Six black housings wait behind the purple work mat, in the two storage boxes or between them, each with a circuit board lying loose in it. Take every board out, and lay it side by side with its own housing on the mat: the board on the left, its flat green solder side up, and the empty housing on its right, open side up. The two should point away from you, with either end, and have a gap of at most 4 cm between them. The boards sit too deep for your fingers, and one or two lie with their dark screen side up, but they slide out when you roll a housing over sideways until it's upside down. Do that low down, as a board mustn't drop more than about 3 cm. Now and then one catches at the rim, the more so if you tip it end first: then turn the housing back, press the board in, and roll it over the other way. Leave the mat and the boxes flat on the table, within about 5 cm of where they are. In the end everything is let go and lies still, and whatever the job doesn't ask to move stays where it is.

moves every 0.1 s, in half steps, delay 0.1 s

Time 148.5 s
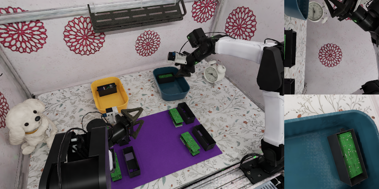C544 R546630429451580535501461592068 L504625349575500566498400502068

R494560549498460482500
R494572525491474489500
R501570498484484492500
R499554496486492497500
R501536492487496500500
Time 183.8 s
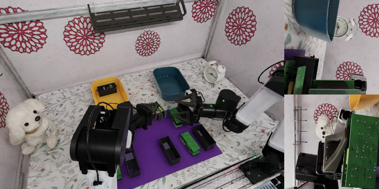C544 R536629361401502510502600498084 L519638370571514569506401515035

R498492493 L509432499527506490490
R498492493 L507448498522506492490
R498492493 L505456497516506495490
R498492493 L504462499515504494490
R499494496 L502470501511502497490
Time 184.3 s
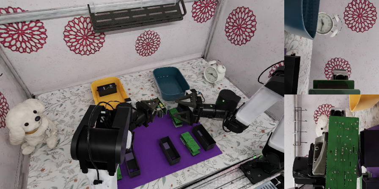C544 R536629361401502510502600498084 L520632370573505569500400507035

R501494496 L501476503509500499490
R501494498 L499484502506500500490
R501494498 L499488502
R501494498 L499490502
R501496498 L499492502
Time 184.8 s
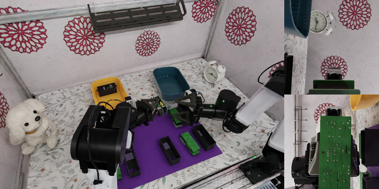C544 R536629360401501510501600499084 L521630370573502568499400503035

R501496498 L499492502
L499494502
L499494502
L499496502
hold
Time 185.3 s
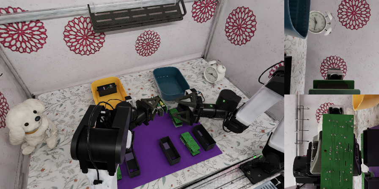C544 R536628360400500510500600499084 L521629370573501568499400503035

hold
hold
hold
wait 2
R482516511496504494500
R462530519492506491500
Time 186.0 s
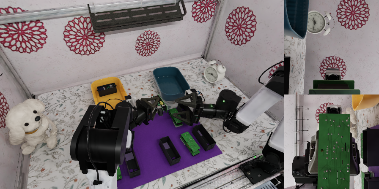C544 R536628360401501510501600499084 L521629370573501568499400502035

R435528523492506491500
R420528526494504492500
R435516516496502494500
R455510508499500496500
R478512508497500495460
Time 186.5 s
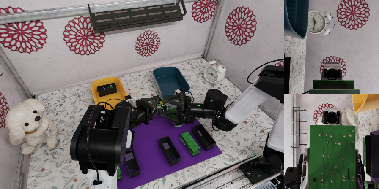C544 R524629361400501510501600498084 L521629370573501568499400502035

R487516506497500495460
R492518510497500495460
R493518508497500495460
R493516508497500495465
R493516508497500495466
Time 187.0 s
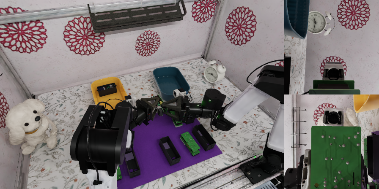C544 R523629361400502510501600498035 L521629370573501568500400502035

R496516507497500495466
R499506504501502498490 L505500497
R503496503502502501490 L505500497
R504496501 L503498497500500500534
R503496503 L503500499500500500534
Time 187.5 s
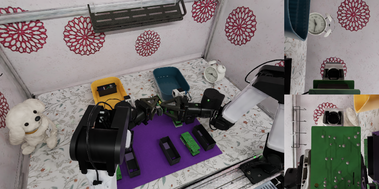C544 R522629361400501509501600498035 L520629371573501569500400502037

R502496501 L503500499500500500529
R502488501505500504490 L503504499
R503484499506500506490 L501506498
R503480499506500506490 L501506498
R503480499506500506490 L501506498
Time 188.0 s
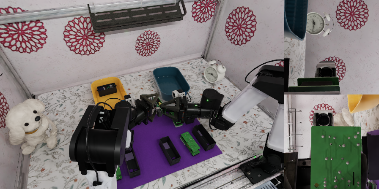C544 R522631362401504509504600496035 L520628370573501568500400501068

R503482499506500506490 L491500478503508505500
R501482498506500506490 L481494456506516508500
R504502493509506486490 L445504450510526527500
R508526490510510463490 L410518455513530542500
R516540472516514434490 L401530480516532558500
R520556454521516412490 L417534497520536566500
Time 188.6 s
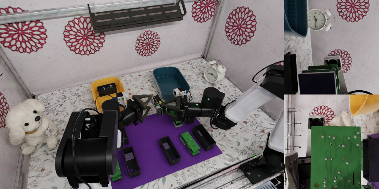C544 R522628361401508513509600502035 L509625366577505564513401492068

R523562438526516399490 L441548506516538565500
R525564437529516389490 L451566502507536559500
R530578436531516384490 L450576498505536561500
R537584439531516382490 L448580497502534564500
R544578439533516384490 L441572499508538570500
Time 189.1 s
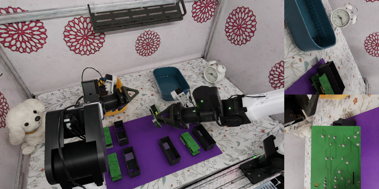C544 R518627344415549521553583520035 L494625375579528555550420468068

R545570441535516389490 L436562502512542576500
R546566444536514394490 L427556511516544584500
R549562447536514398490 L423556514518544586500
R546578456533512408490 L420554519519544589500
R544592462528510417490 L416550524521544589500
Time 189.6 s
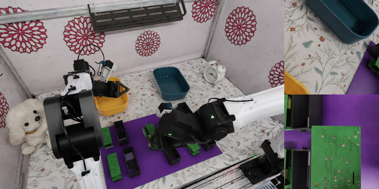C544 R513635325451581533586538533035 L480626387567556549572466440068

R557610487521508431490 L418548531521544589500
R561618506515506444490 L420546536523542590500
R561596520512506458490 L416544548526540591500
R551578525512508464490 L413540559532538593500
R540550524511508472490 L419542566531534584500
